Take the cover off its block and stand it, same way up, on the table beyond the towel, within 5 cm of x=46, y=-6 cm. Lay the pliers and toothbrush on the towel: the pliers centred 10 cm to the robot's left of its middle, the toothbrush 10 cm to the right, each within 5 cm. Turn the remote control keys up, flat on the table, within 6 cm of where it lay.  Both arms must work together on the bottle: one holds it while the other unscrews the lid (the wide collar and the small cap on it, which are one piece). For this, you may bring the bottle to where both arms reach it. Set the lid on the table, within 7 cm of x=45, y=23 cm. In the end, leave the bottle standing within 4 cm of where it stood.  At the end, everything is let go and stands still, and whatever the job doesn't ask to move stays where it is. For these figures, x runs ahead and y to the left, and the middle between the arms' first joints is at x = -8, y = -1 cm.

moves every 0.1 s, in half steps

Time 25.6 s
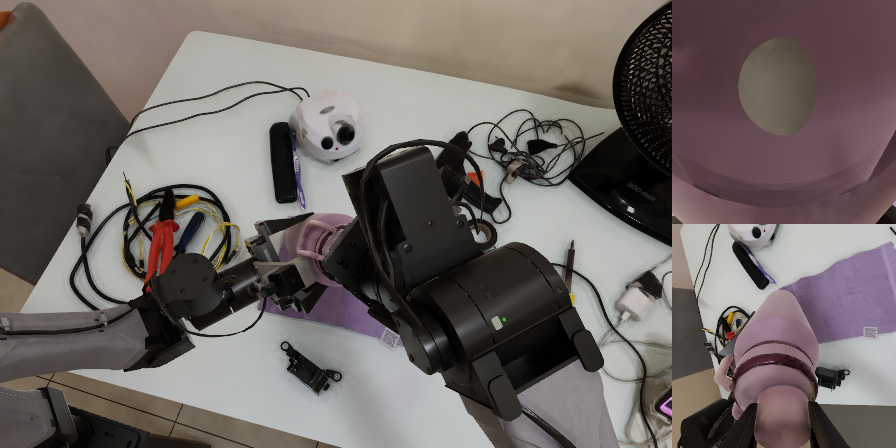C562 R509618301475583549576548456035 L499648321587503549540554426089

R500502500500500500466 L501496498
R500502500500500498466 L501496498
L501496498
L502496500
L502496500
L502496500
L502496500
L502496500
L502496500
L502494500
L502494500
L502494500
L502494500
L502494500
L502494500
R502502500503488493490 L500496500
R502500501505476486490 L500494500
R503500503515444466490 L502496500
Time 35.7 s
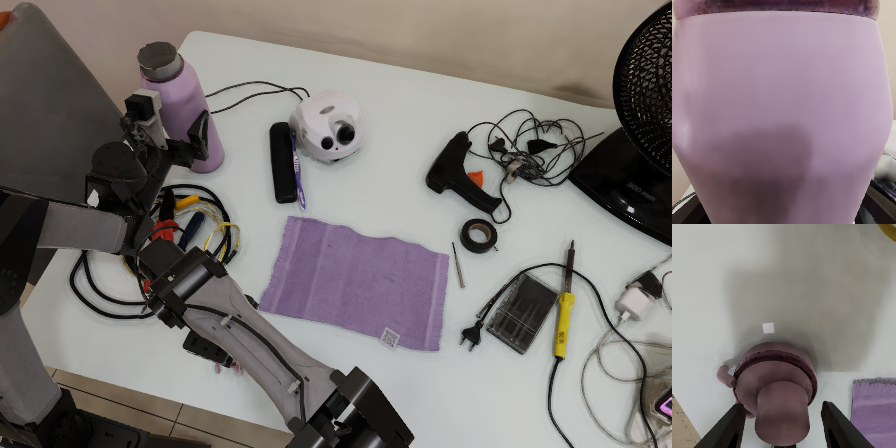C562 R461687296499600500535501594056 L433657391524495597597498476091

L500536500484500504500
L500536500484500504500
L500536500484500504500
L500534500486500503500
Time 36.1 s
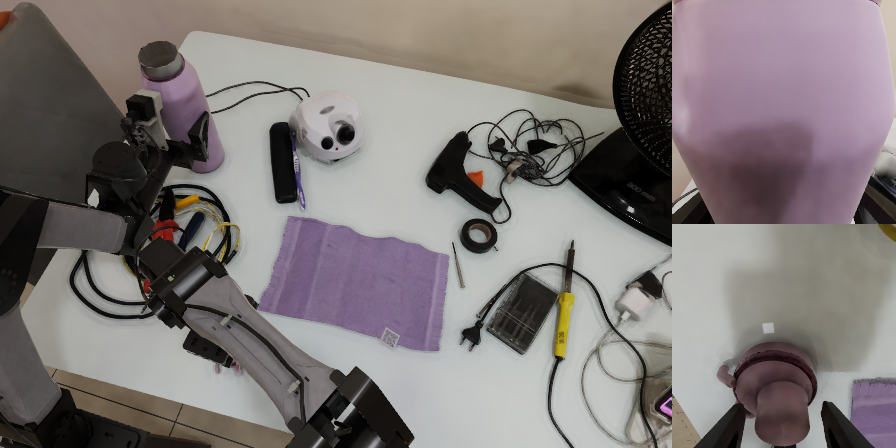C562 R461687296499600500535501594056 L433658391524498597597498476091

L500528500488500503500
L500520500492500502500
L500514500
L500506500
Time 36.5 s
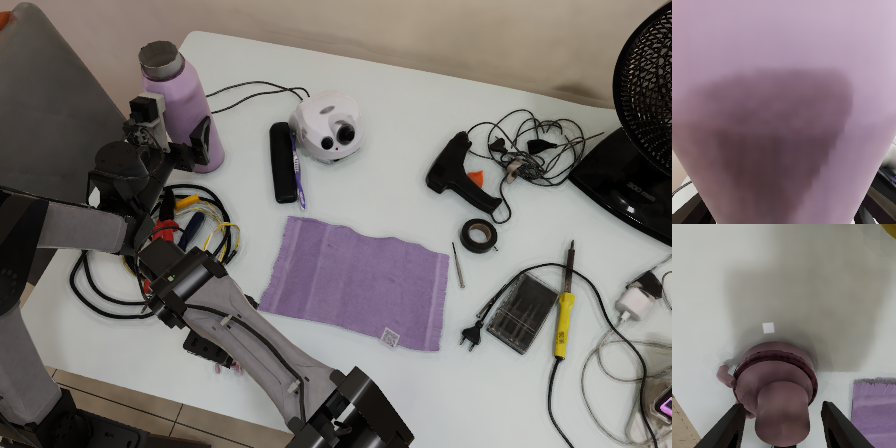C562 R461687295499600500535501594056 L433661391524502597597498476091

hold
hold
hold
R500480498500500498512
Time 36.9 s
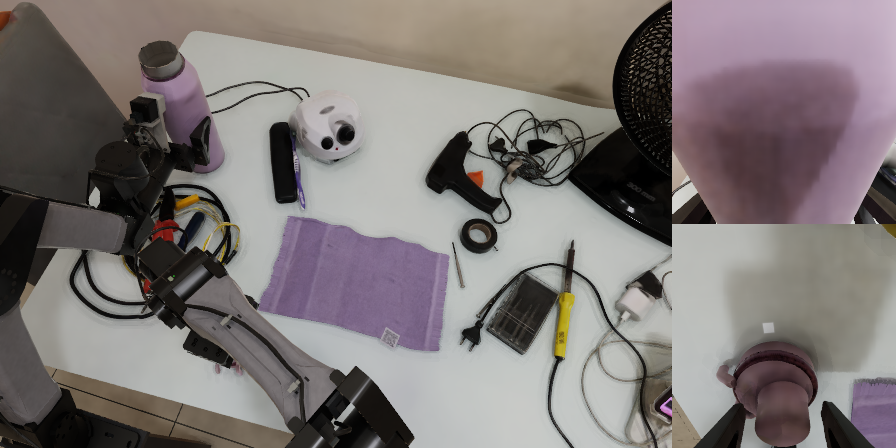C562 R461687295499600500535501594058 L433661391524502597597498476091

R500460498500500498512
R507434496501500498506 L496502482
R519414492501502494500 L491502463
R527408492510514500500 L486502431
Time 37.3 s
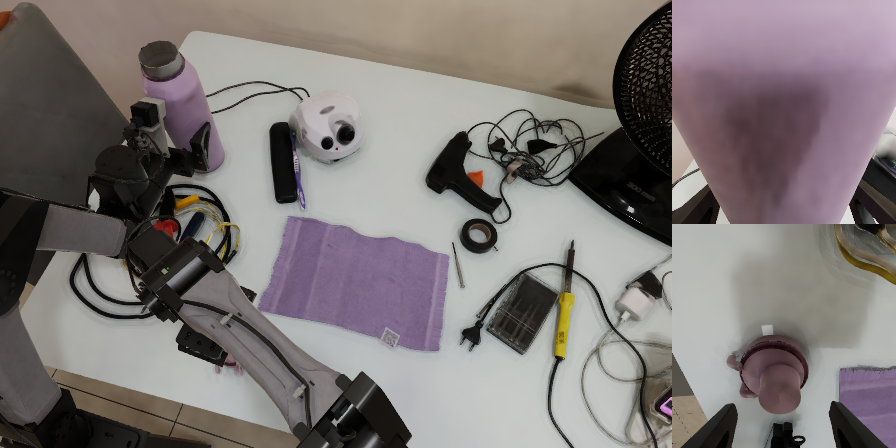C562 R460679297497600502536500593067 L432665388524506597597498476091

R526404496522526507500 L481488410
R545408483526550513500 L478482398500502500500
R548388485538570524500 L477490392492504502500
R550386484541600536500 L479494402480504501500
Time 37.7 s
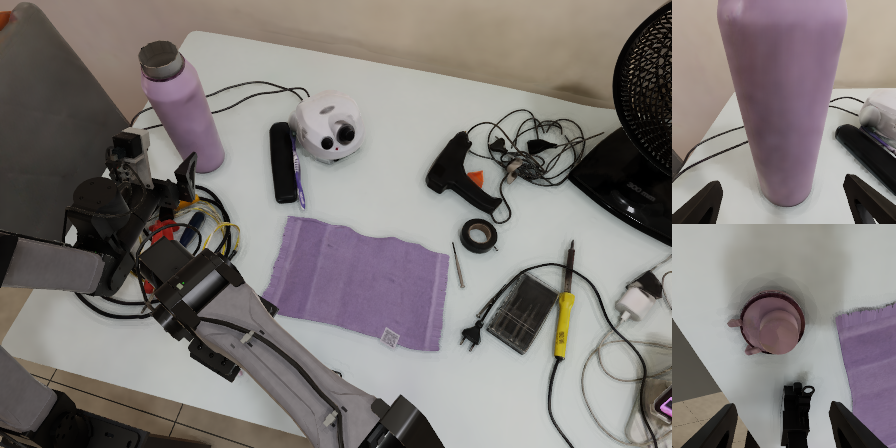C562 R470672290499600507556495583067 L428664372523510597597498477091

R550398484541624542500 L480508412467504501500
R545434492531642544500 L481522428459504501500
R540462497521652544500 L484540432451504499500
R537486502514656544500 L490560432442506497500
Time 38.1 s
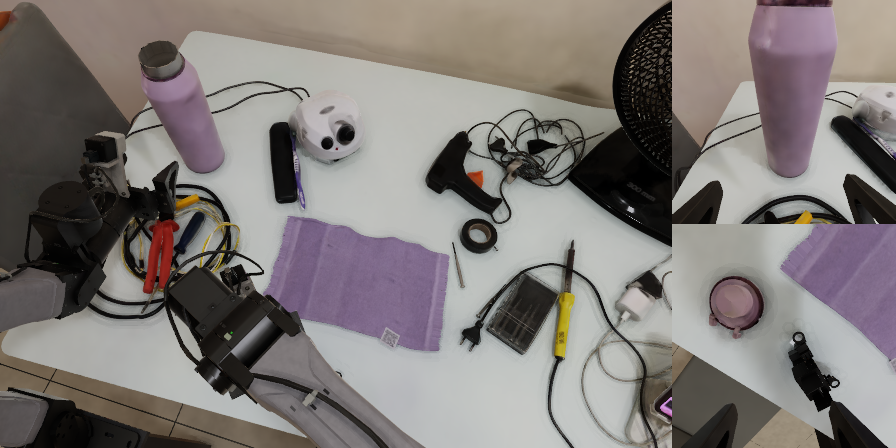C562 R481666284496598518595498533067 L423659362522520595598496478091

R542498505510658543500 L492566432439506496500
R547498499508644535500 L497564433437504492500
R550496494507630529500 L500552436438504490500
R540486503510602524500 L502544436435502484500
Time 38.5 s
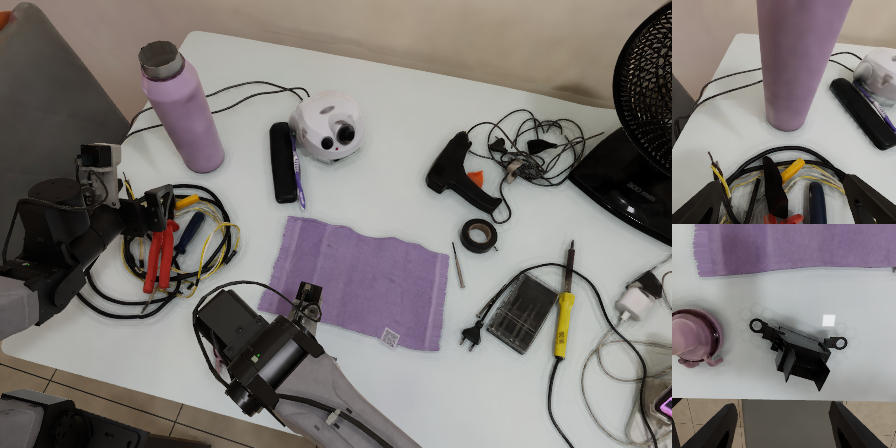C562 R488672280499598518595507468067 L421665354522544587598488481091

R530480507513576520500 L500544430432498483500
R514472517516550515500 L502556421427494478500
R508468519515530511500 L503564417425490476500
R505468519514518507500 L500568428433484477500
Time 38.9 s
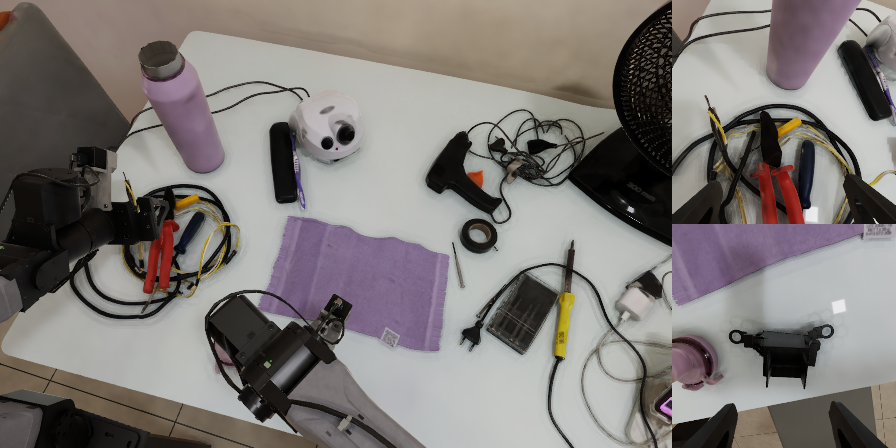C562 R490673279499598518585510448067 L420670346522566572597476492091

R506468519514512505500 L497568441441480477500
R506468519514510505500 L499564453455484482500
R506468519515508505500 L501558461461488484500
R504470516514506505500 L508536473474494487500
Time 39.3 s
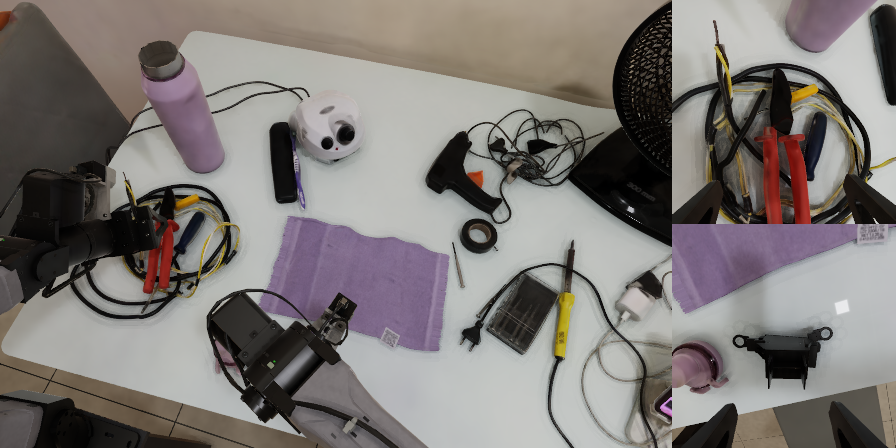C562 R491671280499598521582513445067 L418677340521577560595470506091

R503478512509504504500 L510524481483498490500
R501490506 L511516485488500493500
R499500504 L509512488490502494500
L509512488490502494500
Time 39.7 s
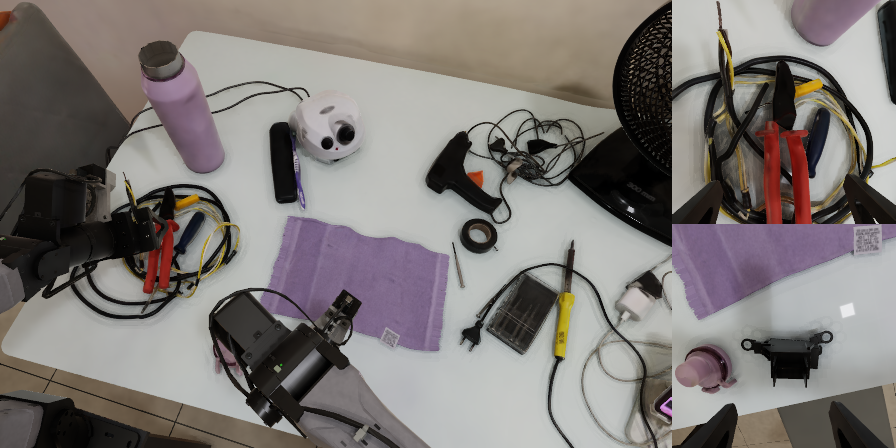C562 R491669281498597524581515444067 L418679339521579558594468509091

L510512489490502494500
L508510490493502496500
L507506494495502497500
L503502497
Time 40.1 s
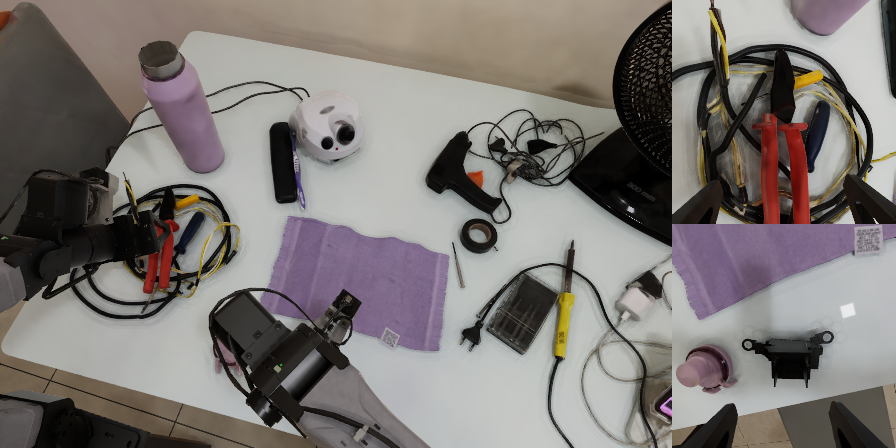C562 R491669281498597524581516444067 L419680338523580555594467509091

hold
hold
hold
hold
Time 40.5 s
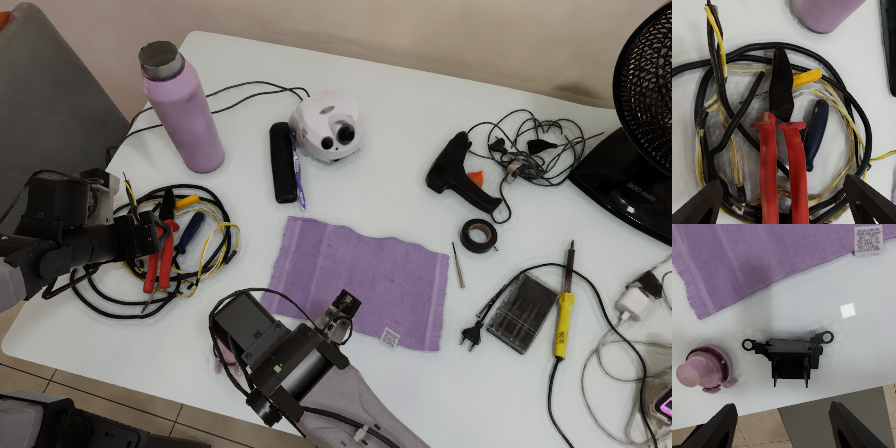C562 R491669281498597524581516444067 L419680338524580555594466509091

R503516505497498495500 L500500502500500502472
R509532510492498492500 L500500502500500502472
R509554512486500485500 L503508505496502501485
R511572510483500481500 L509516510492504502500
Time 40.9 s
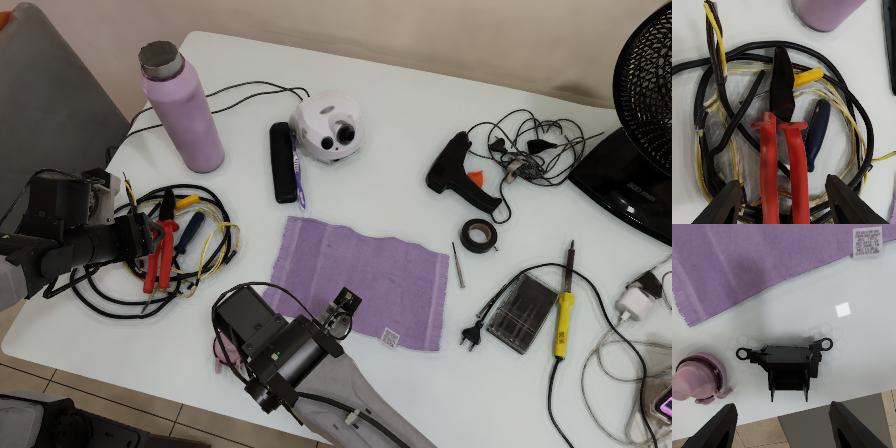C562 R492673283502598521581511442067 L419681338523581554594467509064

R505564503484498483500 L514532517484504504500
R506550499487498487500 L517542519481506505500
R504526499492498492500 L516544517482506504500
R504514499495498495500 L517542512482506504500
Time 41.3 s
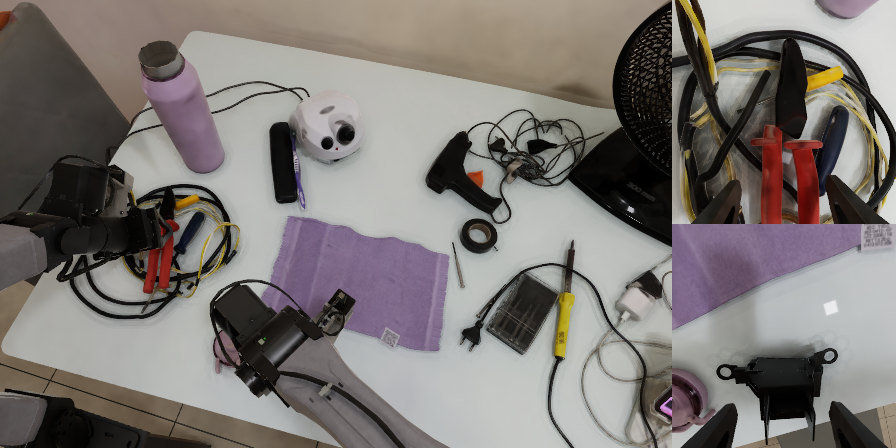C562 R492680283507598516581504442067 L420688342522587545594469513064

R506510499497496497500 L516530507488506503500
R505510497497496497500 L516522507490506502500
R505510497497498495500 L512512499494504501500
R507510494495498495500 L512506497
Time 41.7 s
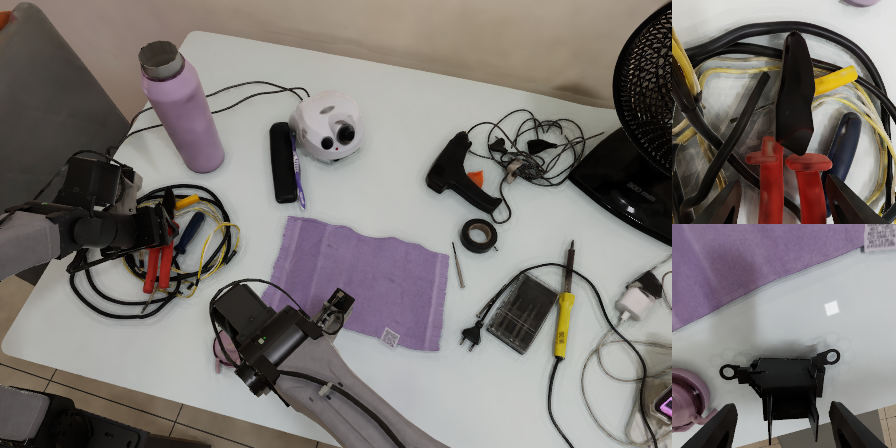C562 R492680284507598517582504442067 L421691344522589541595471513064

R507510494495498495500 L509504494
R507508496497498495500 L509502494
R507504496 L509502494
R507502496 L509502494
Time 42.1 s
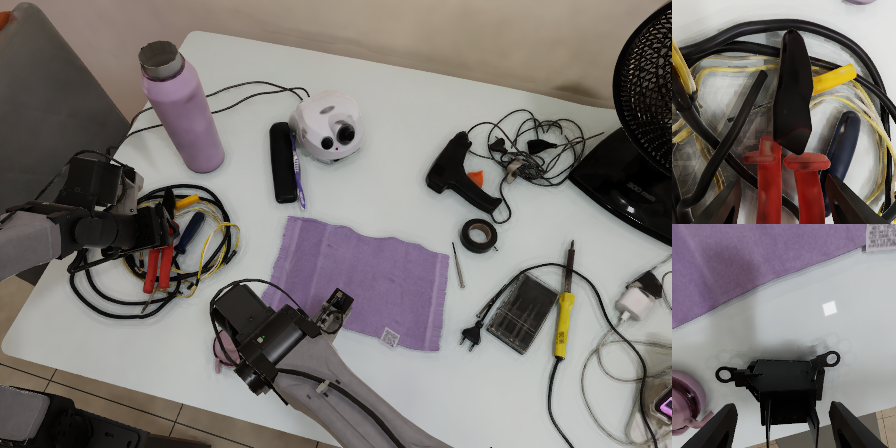C562 R492681284507598516582503443067 L422691343522589541595471513064

R505502497 L507502494
R505502497 L503502497
R505500497
R505500497
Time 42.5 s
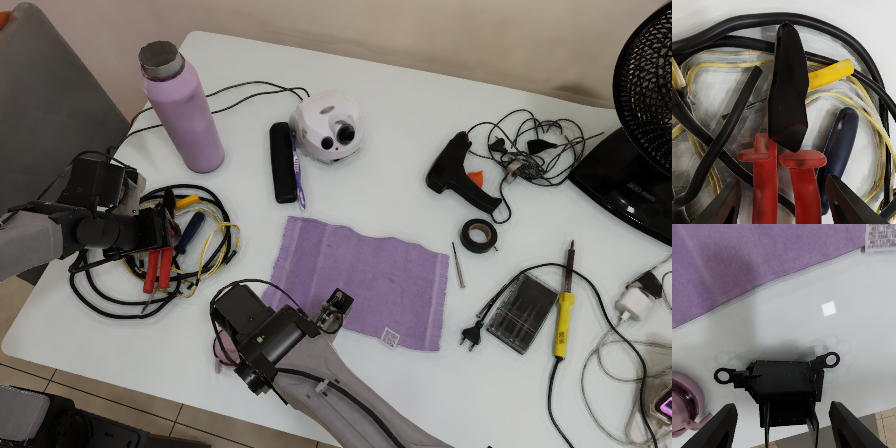C562 R492681284508598516582502443067 L422691343522589540595471512064

R505498495
R503498497
hold
hold
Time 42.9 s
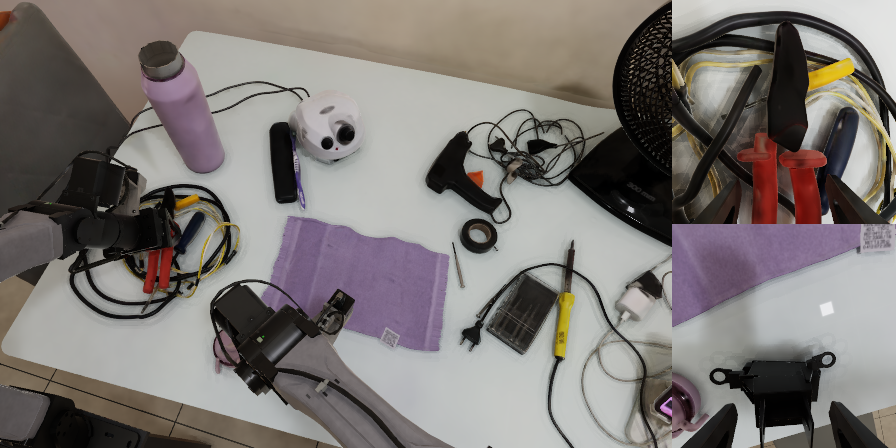C562 R492681283509598515582501443067 L422692343522589540595471512064

hold
hold
hold
R498498500500500502460 L500500500500500500460
R498498500500500502460 L500500500500500500460
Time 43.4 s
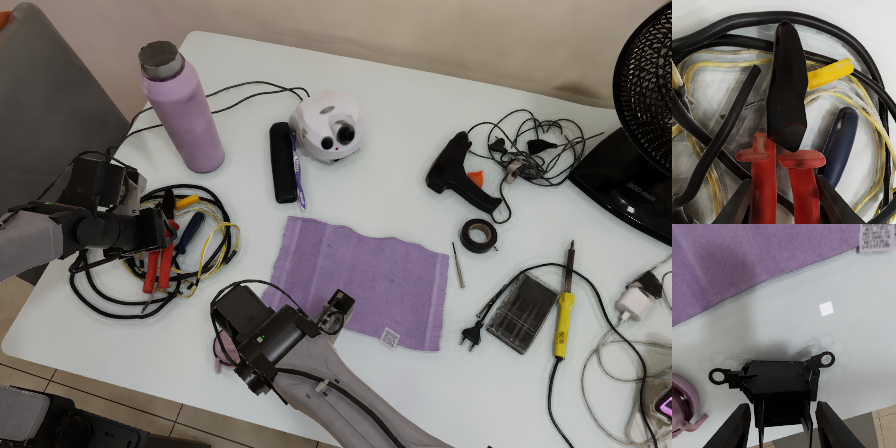C562 R493681283509598515582501443040 L422691343522589540595471512046

R498500500500500502460 L498500500500500500460
R498500500500500502468 L498500500500500500460
R498500500500500502468 L498500500500500500460
R498500500500500502468
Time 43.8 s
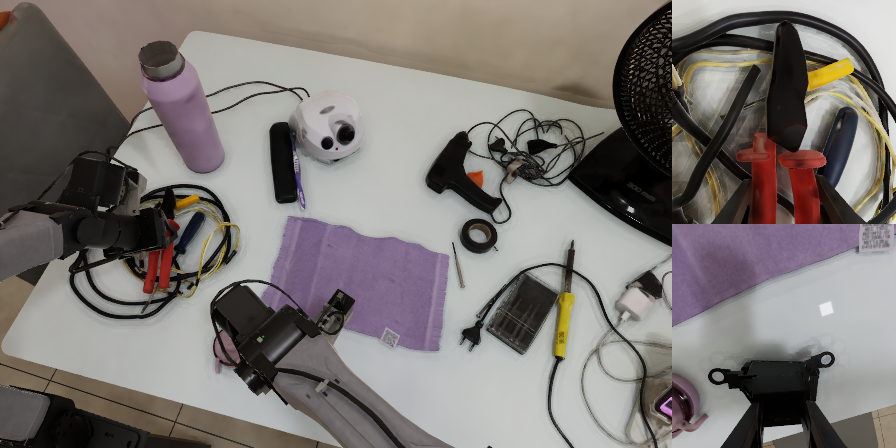C562 R493681283509598515582501443033 L422691343523589540595471512046

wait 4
R498482500 L500484500
R500466500 L500466500
R505440495498500499490 L497440488496502501490
R512420489495500497490 L496418482494500501490
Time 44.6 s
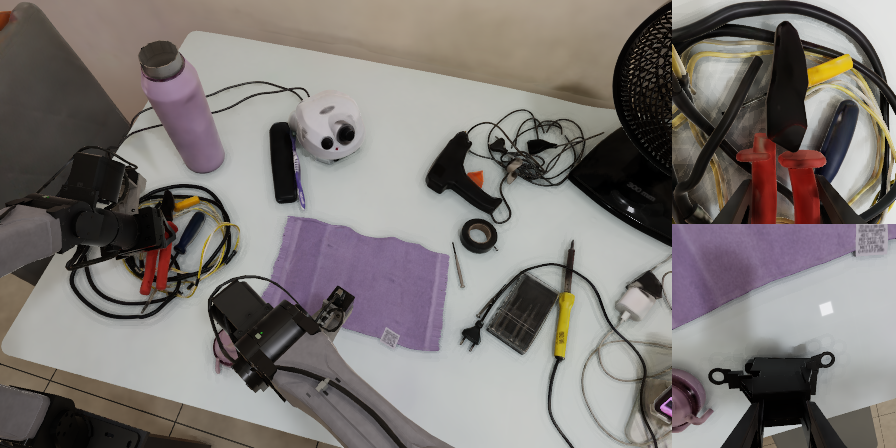C562 R492677284509598515582501443033 L422689341522591534595472514046

R522404491497500495490 L505384485502504501490
R537398489496502493490 L513360487508508500490
R566394519503506495490 L546348485520520499490
R592392550512510497490 L579348477528532498490
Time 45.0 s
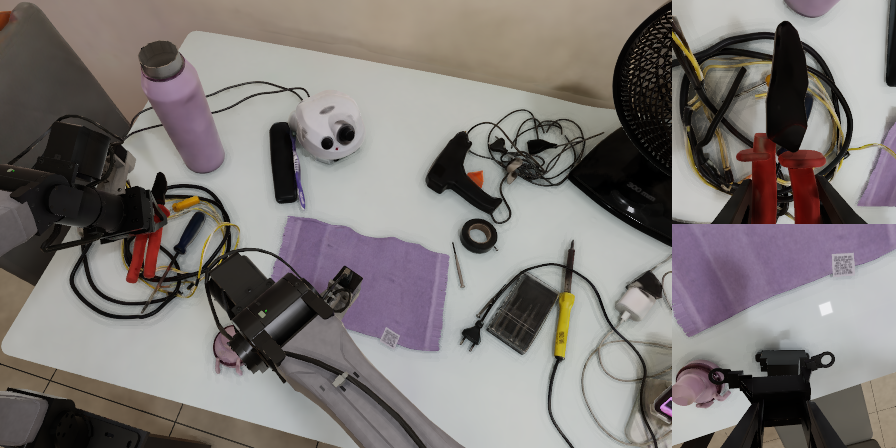C562 R496664287509598516580502440033 L426671340524590536596472508046

R615404586518510498490 L619362472536546494490
R618418608524506498490 L639372478540550489490
R611438622523494495490 L652394483542556486490
R602454628523486493490 L661408487541558484490
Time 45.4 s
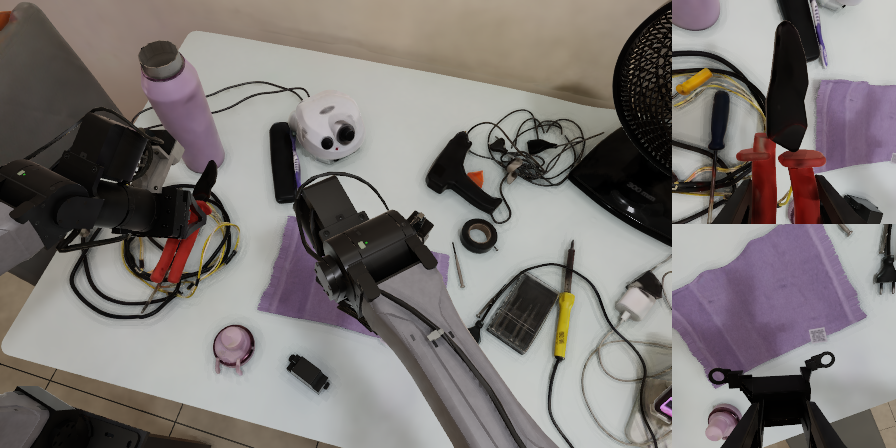C562 R516652305510596525575509434033 L448657333537585537593470477046

R580472648524470488490 L667434492540560489490
R564500662521458485490 L677454504541562490490
R534526681523444482490 L670496518543564498490
R513534690526432482490 L660524524546564504490
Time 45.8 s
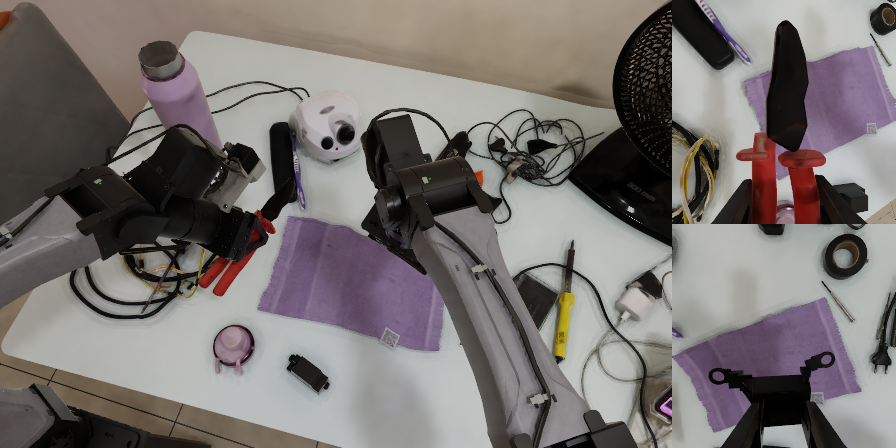C562 R529653327512594533585508447033 L473660328546584528579474445046

R488540694533426482490 L625558533550560511490
R471546692537422483490 L601578538551558515490
R461566675535426484490 L566580536540546513490
R460582661533432482490 L539588528526534513490
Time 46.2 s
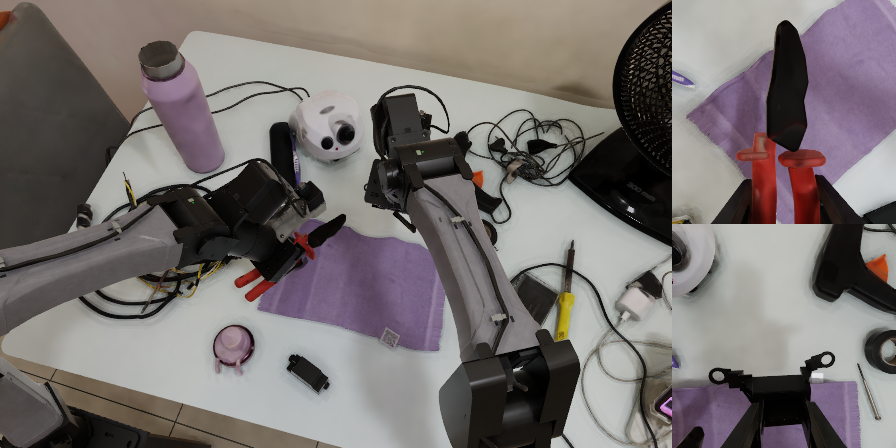C562 R529665351508589544598502479033 L486678328542588523562490423046

R467594614517448486490 L521572520514522509490
R477596577506464490490 L516556517508512506490
R483572549503478495490 L516536517508508500490
R482552539504488501490 L519526518508504498490
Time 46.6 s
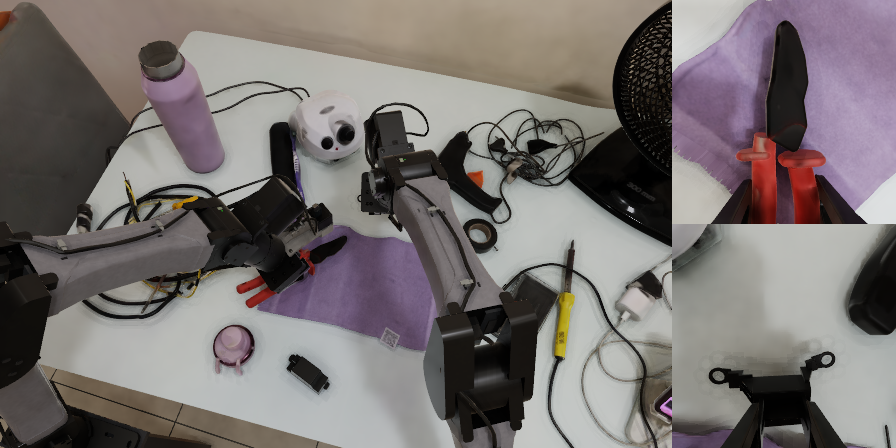C562 R528682358508591541600493495033 L485690328535592517558492419046

R482530537507492504490 L521516520509504496490
R482522537510494506490 L521512522509502496490
R481514535510496506490 L522500524513502493490
R483508531510496508490 L521494522513502493490
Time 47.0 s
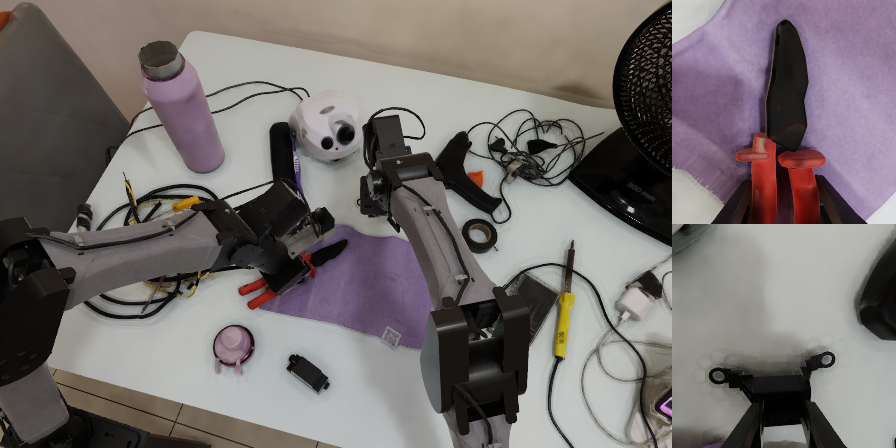C562 R528685359508591541600493497033 L485693328534593516558492419046

R483506531510496508490 L519494520511502493490
R484504528510496508490 L519494518511502493490
R484504528510496508490 L519494518511502493490
R484504528510496506490 L517494519511502493490
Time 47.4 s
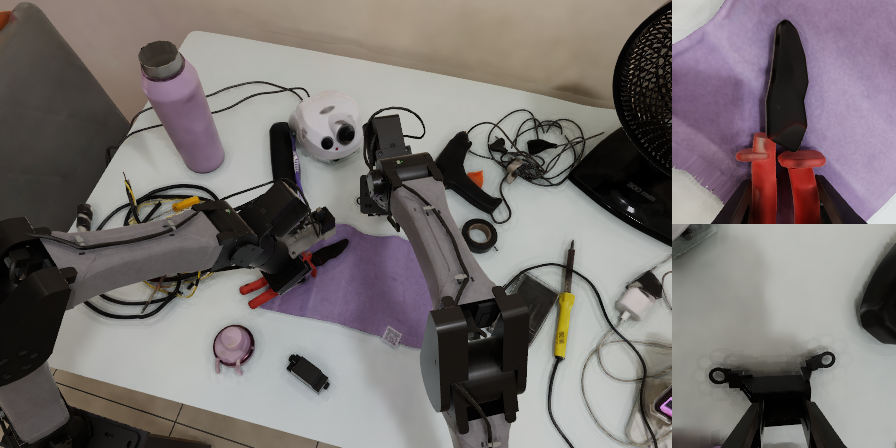C562 R527686360508591542600493497033 L486693328535592516557493418046

R485504524508498506490 L516494517511500493490
R488502517505498505490 L513494511507500496490
R492498508 L508494508505500497490
R495496505 L505494503
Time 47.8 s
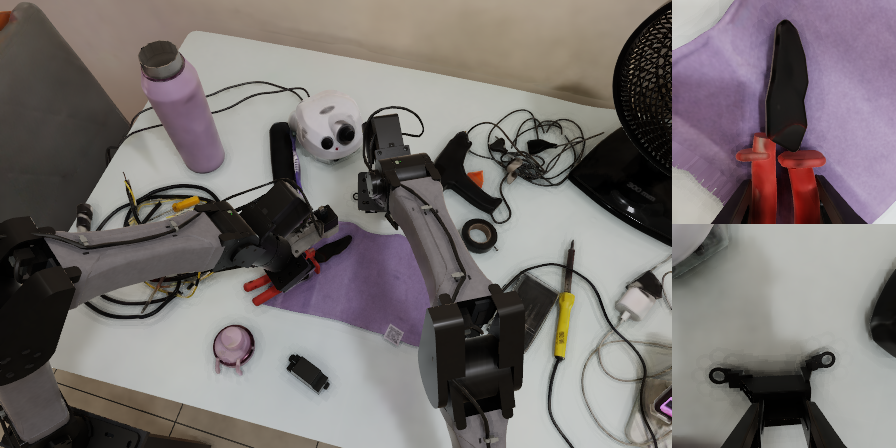C562 R526686362505590544600495498033 L487693330536591519557494418046

L503494503
L502494501
L500496500
R499504496 L500496500
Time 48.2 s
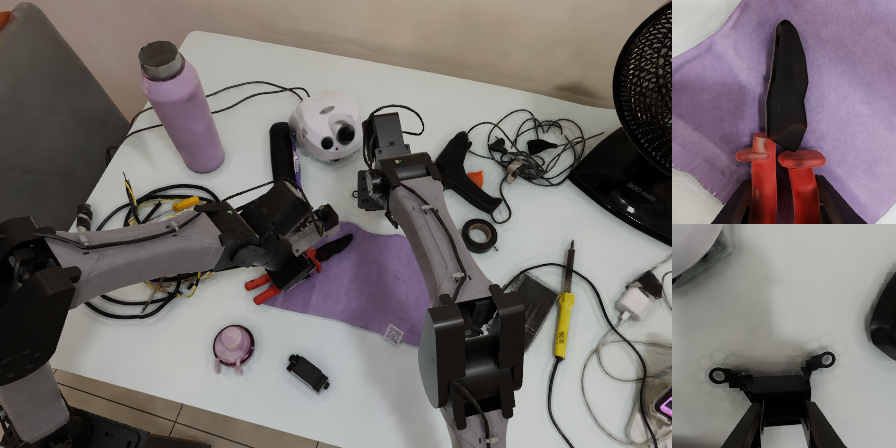C562 R526686363505589545600496498032 L488693330537591520557495418046

R499504496 L500496500
R501504496 L500496500
R501504496 L500496500
R501504496
R499504496 L500496500
R499504496
R499504496
R501504498
R501504498500500498522 L500496500500500500521
R501504496500500498522 L500496500500500500521
R499504496500500500519 L500496500500500500519
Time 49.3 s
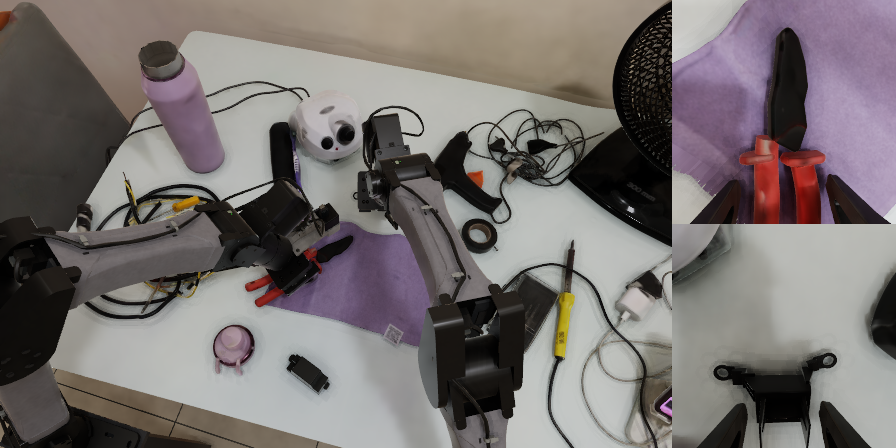C562 R526687363505590544600496498053 L488693331538590520557495418066

L497498497
R500492502 L497498497
R499488504 L497498497
R500488502 L497498497
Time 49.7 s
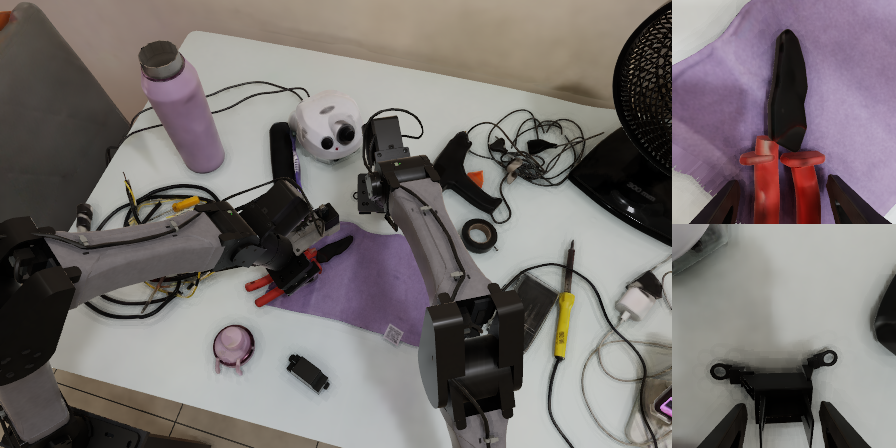C562 R526687362505590544600496498053 L488692331538590520557495418066

R500490502 L497498497
R500490502 L495500497
R498490500 L495500497
R498490500 L495500497
R500490500 L495502497
R500490500 L495502495
R500492500 L495504495
R500492500 L495502497
